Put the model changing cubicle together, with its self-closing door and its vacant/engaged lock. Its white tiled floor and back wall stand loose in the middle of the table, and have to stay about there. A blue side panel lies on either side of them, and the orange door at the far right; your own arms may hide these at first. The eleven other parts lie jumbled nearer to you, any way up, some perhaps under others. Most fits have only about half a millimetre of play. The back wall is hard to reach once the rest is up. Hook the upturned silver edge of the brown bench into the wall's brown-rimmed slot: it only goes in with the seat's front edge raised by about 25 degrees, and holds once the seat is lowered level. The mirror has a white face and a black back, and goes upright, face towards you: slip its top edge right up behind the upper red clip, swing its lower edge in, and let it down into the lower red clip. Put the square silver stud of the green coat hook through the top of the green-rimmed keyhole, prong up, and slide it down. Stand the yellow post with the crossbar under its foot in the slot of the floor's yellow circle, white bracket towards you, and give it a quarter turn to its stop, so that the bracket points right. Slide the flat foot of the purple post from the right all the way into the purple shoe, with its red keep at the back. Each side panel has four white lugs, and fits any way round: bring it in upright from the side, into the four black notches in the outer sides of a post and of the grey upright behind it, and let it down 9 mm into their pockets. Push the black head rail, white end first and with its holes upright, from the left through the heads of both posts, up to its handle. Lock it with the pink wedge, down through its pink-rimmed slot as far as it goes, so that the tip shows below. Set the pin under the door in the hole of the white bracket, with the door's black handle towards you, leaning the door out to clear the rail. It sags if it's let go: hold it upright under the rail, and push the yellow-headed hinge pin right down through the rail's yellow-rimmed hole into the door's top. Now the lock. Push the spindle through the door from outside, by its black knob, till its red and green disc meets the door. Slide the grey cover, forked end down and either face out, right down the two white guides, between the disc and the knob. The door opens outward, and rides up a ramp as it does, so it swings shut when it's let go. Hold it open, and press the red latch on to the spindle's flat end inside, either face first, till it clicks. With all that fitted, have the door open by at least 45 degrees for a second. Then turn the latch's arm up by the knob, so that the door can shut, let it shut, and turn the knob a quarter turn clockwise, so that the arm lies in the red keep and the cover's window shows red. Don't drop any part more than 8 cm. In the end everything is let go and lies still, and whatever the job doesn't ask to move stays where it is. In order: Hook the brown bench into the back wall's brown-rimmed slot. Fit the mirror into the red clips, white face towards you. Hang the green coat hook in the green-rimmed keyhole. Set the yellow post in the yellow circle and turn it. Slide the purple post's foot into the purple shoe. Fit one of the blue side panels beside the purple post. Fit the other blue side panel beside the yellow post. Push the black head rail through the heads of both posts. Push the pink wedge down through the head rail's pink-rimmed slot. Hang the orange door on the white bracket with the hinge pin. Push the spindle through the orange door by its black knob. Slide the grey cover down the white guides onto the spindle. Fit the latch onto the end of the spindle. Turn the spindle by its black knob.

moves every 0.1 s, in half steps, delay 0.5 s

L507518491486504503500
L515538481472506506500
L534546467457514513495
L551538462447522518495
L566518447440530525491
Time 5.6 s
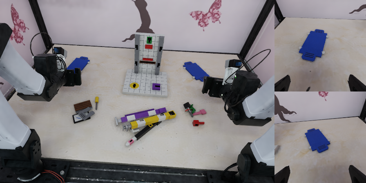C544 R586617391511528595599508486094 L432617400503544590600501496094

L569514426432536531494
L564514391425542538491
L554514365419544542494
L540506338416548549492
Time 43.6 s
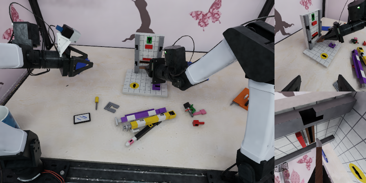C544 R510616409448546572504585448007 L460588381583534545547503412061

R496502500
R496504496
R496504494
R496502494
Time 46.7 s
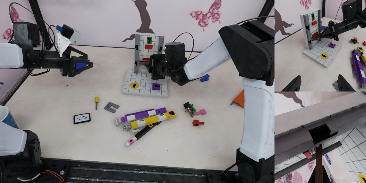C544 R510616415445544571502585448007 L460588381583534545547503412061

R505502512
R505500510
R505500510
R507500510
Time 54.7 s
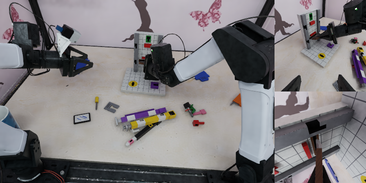C544 R511616416470547583491585448007 L460588381583534545547503412060

R495502510
R495502514
R495502514
R495502512
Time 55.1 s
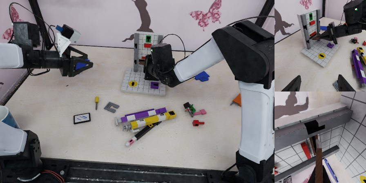C544 R511616416470547583491585448007 L460588381583534545547503412060

R495504512
R495504512
R495506510
R498508506
R498508502
R500506500
hold
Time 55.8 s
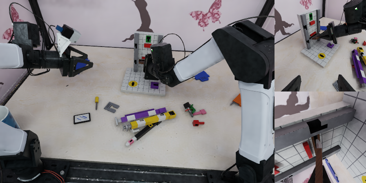C544 R510615417470546583491586449007 L460588381583534545547503412060

hold
hold
R504504500
R506504502500504498494
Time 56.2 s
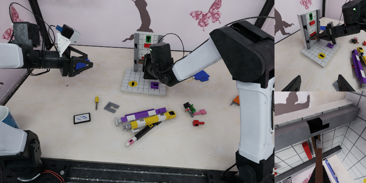C544 R509616418469546583492586449007 L460588381583534545547503412060

R508504503
R508504503
R508502503
R508500503
R508500503
R508500503
R508500503
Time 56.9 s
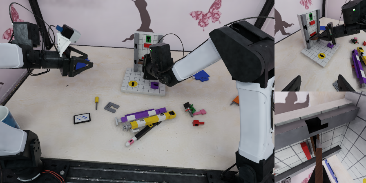C544 R509616418469547583492586449007 L460588381583534545547503412060

R506500504
hold
hold
hold
hold
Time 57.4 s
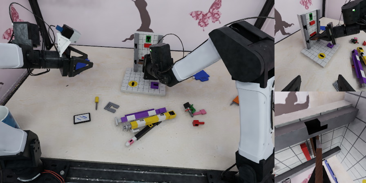C544 R510616418470547583492586449007 L460588381583534545547503412060

R498500502
R498502504498500498494
R498502506
R501500508
R498502506
R496502504
R492502503
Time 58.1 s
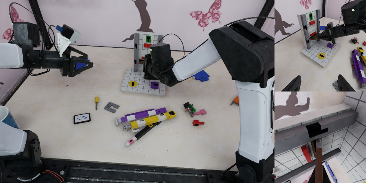C544 R510617418471547584492586449007 L460588381583534545547503412060

R492502501
R494502498
R494502496
R496500496
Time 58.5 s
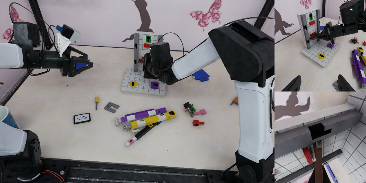C544 R510616420471547583492586449007 L460588381583534545547503412060

R496500496
R496500496
R496500496
hold
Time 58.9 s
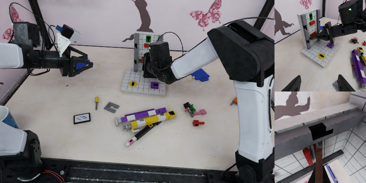C544 R510616420472547583492586449007 L460588381583534545547503412060

R496500498
R494500500500498500494
R494500502500494500494
R496500502500490500494
R498500504500490500494
R496502504500490500494
R496500502500492502494
R496500502500492502494
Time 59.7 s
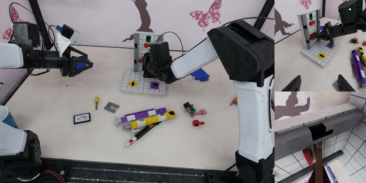C544 R510616421472548583493585449007 L460588381583534545547503412060

R496500502500492500494
R496500502500494500494
R496500502500494500494
R496500502500494500494
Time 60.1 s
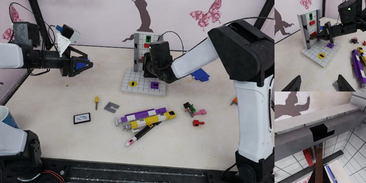C544 R510616421471548583494585448007 L460588381583534545547503412060

R496500502502494500494
hold
hold
hold
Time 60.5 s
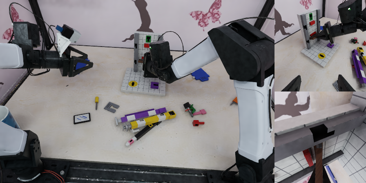C544 R510616421471548583494585448007 L460588381583534545547503412060

hold
hold
hold
R496496504504488500509
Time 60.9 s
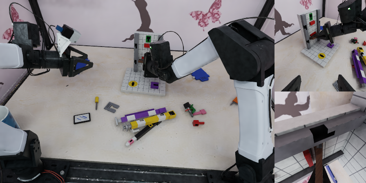C544 R510616421470548583494585448007 L460588381583534545547503412060

R495490508506482502500
R499482512518482501500
R499474514528486500500
R497474508538492501500
R498472506546496500500
R498472504552498500500
R498472502554500500500
R500472500554502500500
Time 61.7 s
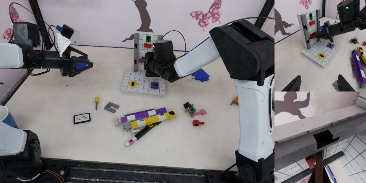C544 R510616422465547581497586449007 L460588381583534545547503412060

R504472498552504498500
R506474496550504498500
R506478494548504498500
R506490494538504499500
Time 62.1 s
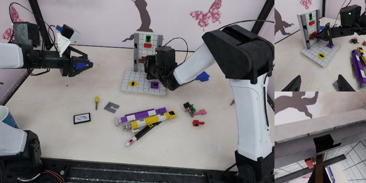C544 R510617422463535586500593462007 L460588381583534545547503412060

R506504494530504498500
R504502494518504501500
R504500494512504501500
R504502494506504500500
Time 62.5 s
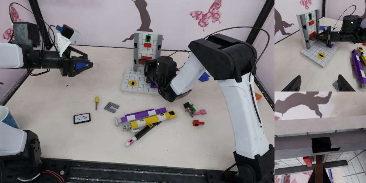C544 R510618423463518591503598482007 L460588381583534545547503412060

R504502494506504500500
R504502494506504500500
R504502494504504498500
R504502496504504498500
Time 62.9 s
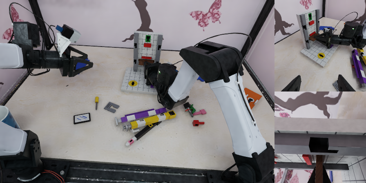C544 R510618423463506593504600495007 L460588381583534545547503412060

R504502496504504498500
R504502496
R504504496
R504504496
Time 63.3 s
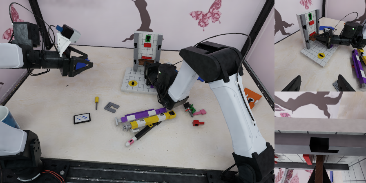C544 R510618423463505593503600496007 L460588381583534545547503412060

R504504496
R504504496
R502508496494502500504
R502514496486500501500
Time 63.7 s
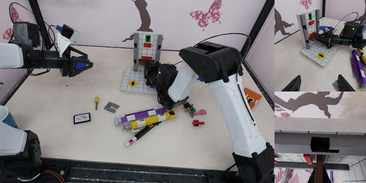C544 R510618423463505593503600496007 L460588381583534545547503412060

R502508494484500503500
R501504490482500503500
R503502486484500503500
R504498480486500503500
R504498476488500503500
R506498473488500503500
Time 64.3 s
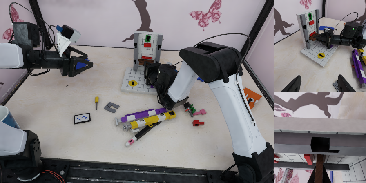C544 R510618423463505593503600496007 L460588381583534545547503412060

R504498474490498503500
R504500474490498503500
R500500478490498503500
R500498480490498503500
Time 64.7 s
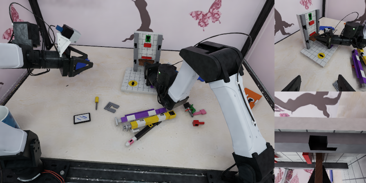C544 R511618422464506593503600494007 L460588381583534545547503412060

R501498482490496503500
R501500482490496503500
R499500482490496503500
R499498482490496503500
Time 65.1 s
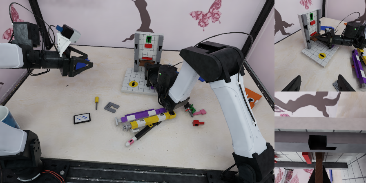C544 R511618421465507593503600494007 L460588381583534545547503412060

R499498482490496503500
R499500482490496503500
R499500482490496503500
R499498482490496503500
R499498482490496503500
R499498482490496503500
R499498482490496503500
R500498480490496503500
R500498476490496503500
R502498472490496503500
R502496468490496503500
R502498468490496503500
R500500470490496503500
R496498476490496503500
R494498478490494503500
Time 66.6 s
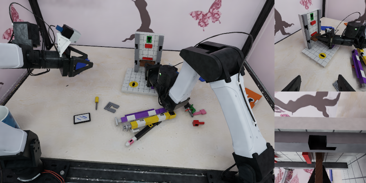C544 R512618421465507593503600494007 L460588381583534545547503412060

R494498480490494503500
R494498480490494503500
R494498480490494503500
R494500480490494503500
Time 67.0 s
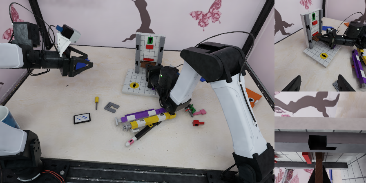C544 R513618419465507594503600494007 L460588381583534545547503412060

R494500478490494503500
R494498480490494503500
R494498480490494503500
R494498480490494503500
R494498480490494503500
R494498480490494503500
R494500480490494503500
R497498484494496502509
R499494490498498500500
R500496496
R500500502500500500500
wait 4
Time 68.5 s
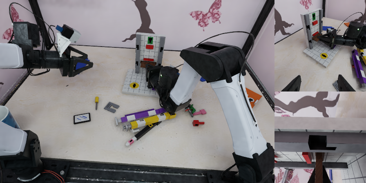C544 R513618419466507594503600494007 L460588381583534545547503412060

R500498500500500500514
R500500500500500500511
R498500500498498500506
hold
R496502500
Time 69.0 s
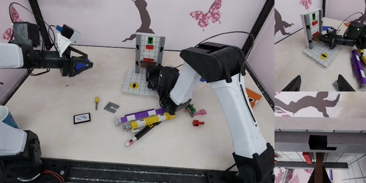C544 R513618419466506594503600494007 L460588381583534545547503412060

R496502500
R499498492498498502500
R505494484500500504500
R512500469498500502500
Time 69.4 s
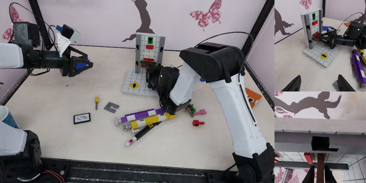C544 R513618419467505594504600496019 L460588381583534545547503412060

R516504453
R519506438
R517508434494498498500
R512508451
R506504471
R503500488
R503500490
R503500490
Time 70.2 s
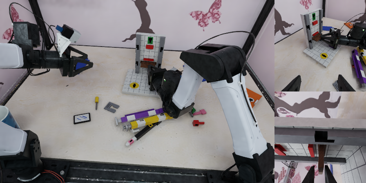C544 R515618413466504594503600496019 L460588381583534545547503412060

R503500490
R503500492
R502498496
R500486500506500506500
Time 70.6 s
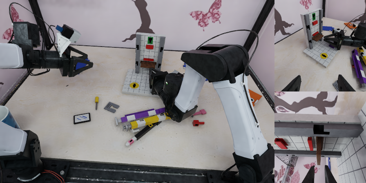C544 R516619409465506594504600495019 L460588381583534545547503412060

R500478500508500505500
R500482500508500505500
R500488500506500504500
R500496500506500504500
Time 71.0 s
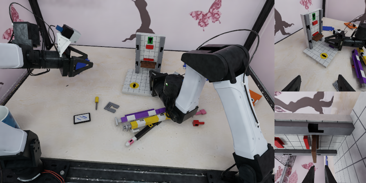C544 R517621408466510593506599491019 L460588381583534545547503412060

R500496500506500504500
R500498500506500504500
R498504504499494482500 L498530496489496513500
R497512508497488462500 L495560492478490526500
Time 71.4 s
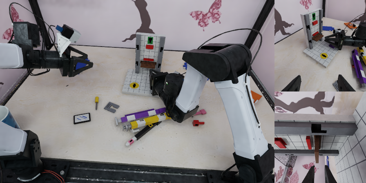C544 R517619408466509594505600492019 L460588381583534545547503412060

R511510515497476430506 L492602475462490551500
R528508520497466406506 L491628459451492572500
R560502517501456388512 L479642433445500595506
R575508504502446375509 L463650411442508611506
R580518476504436375513 L443630392445520617505
R583526453505428381509 L427606383449530618500
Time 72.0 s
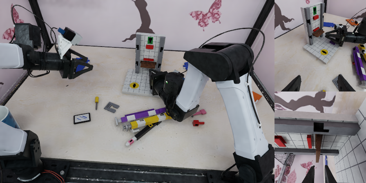C544 R516619408464512593512599492020 L460593380579541545549500413060

R581526428508422395513 L422570394458534606500
R579522408511418407508 L425546408465536593500
R571508386516416425512 L441524432475530568500
R564496371521416438508 L460512455484522547500
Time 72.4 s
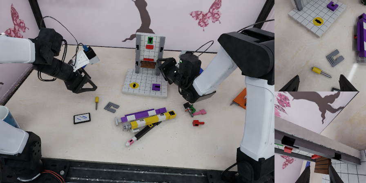C544 R528612413460525588557582503034 L462611371555579527546499411066

R553482357529420454508 L472504474490514529500
R545474350533422465500 L479500484493508519500
R533472359532434477500 L483500489493504513500
R526468372531444488500 L487500489493504509500
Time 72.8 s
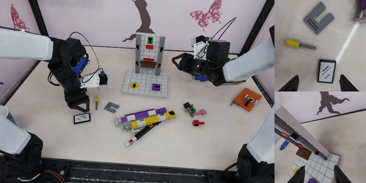C544 R546608407453539579585544529049 L457622357515599504530499405067

R515478405520460496500 L489500491495502508500
R509486431510474501500 L491500491494502506500
R497500456498482506500 L493500492494502506500
R494504470495486508500 L496500494496502504500
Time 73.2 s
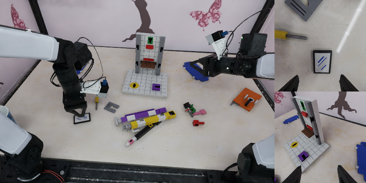C544 R560598392441539571579510560059 L454623354503600501524500403067

R492506479491490511500 L498500496
R495504482489492511500 L498500496
R497504484489494511500
R497504484489494511500
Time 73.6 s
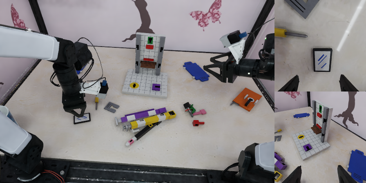C544 R565592381434533568569492572059 L453623354501600500523499403067

R497502488491496509500
R495502492492496507500
R498502498494498504500
hold
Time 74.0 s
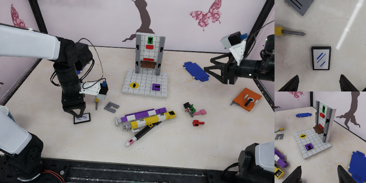C544 R565592379432532566567491574059 L453623353499600498522498403067

hold
hold
hold
hold
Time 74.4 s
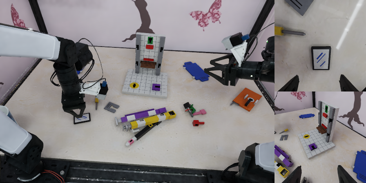C544 R564592377430532563566496575059 L453623353499600498522498402067

L504510504502500500500
L507522508506498502500
L506540506504498504500
L504554502502498506500
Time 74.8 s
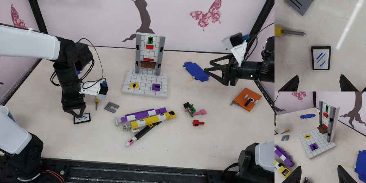C544 R564593377429532563566498575059 L453623353499600498522498402067

L500556500
L498552498500496504500
L496538498500496502500
L496530498498496502500
L498520498
L496516498498496502500
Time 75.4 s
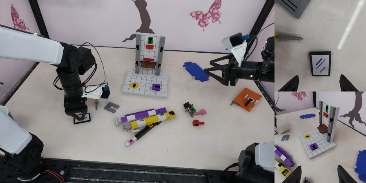C544 R564593377429532563566498575059 L454628353498600499520500402067

L496514496496494502500
L496512494496496502500
L496512494496496502500
L496512494496496502500
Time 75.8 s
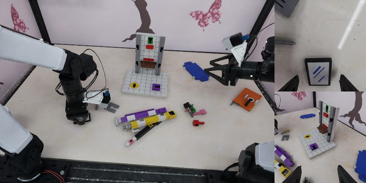C544 R564593377429532563566498575059 L454632352497600499519500402067

L496510494
L496508496
hold
hold
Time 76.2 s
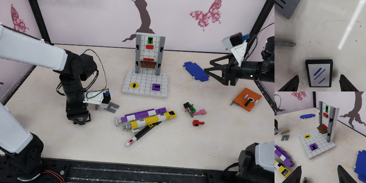C544 R564593377429532563566497575059 L454633353497600499519500402067

hold
hold
L500500500500500500460
L500500500500500500460
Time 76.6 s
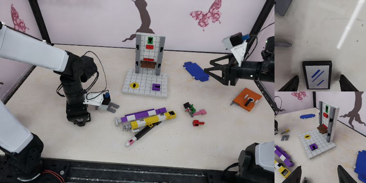C544 R564593377429532563566497575059 L454634352496600498521499402067

L500500500500500500460
L500500500500500500461
L500500500500500500461
L500500500500500500461
